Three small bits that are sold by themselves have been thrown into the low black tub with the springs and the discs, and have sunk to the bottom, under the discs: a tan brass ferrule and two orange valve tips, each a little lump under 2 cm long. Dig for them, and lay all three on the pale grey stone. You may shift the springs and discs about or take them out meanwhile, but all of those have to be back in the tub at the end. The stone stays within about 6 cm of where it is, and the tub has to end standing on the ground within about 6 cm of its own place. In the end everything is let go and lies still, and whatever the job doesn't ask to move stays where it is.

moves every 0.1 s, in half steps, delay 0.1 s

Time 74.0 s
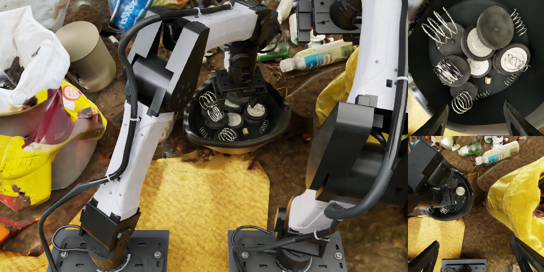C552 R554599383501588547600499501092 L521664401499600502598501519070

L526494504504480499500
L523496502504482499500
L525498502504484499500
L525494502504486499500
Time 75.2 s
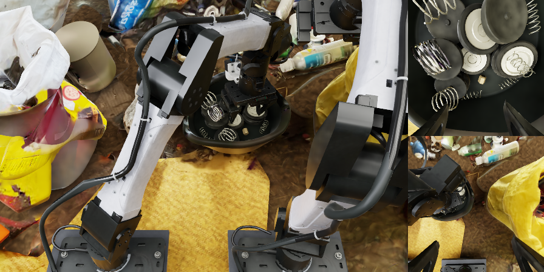C552 R554599383501588547600499501092 L526668398496600499593504537070

L517482508505502497500
L514484505
L506490500
L502494501
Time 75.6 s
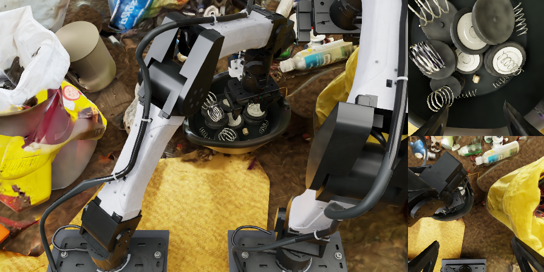C552 R554599383501588547600499501092 L528667400498600501593501537070

hold
hold
hold
hold
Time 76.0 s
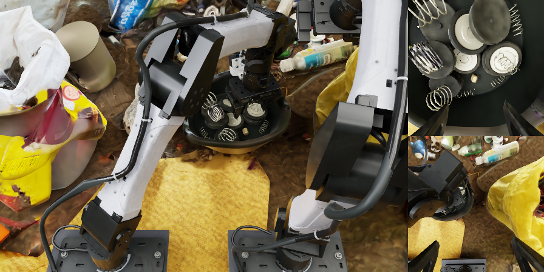C552 R554599383501588547600499501092 L529666400499600502593500537070

L495530495500504500460
L494554491500508500460
L485570483499512502482
L482550480495510505500
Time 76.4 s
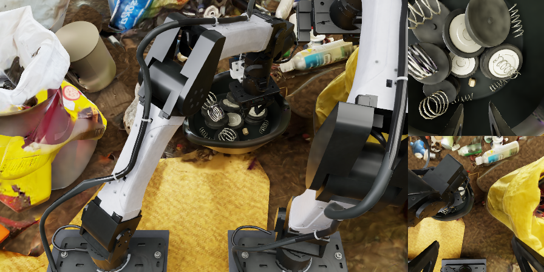C552 R554599383501588547600499501092 L529670400500600503593499536031

L485542483495508505500
L491542490497506503500
L490550486497506505500
L488550485495506505500
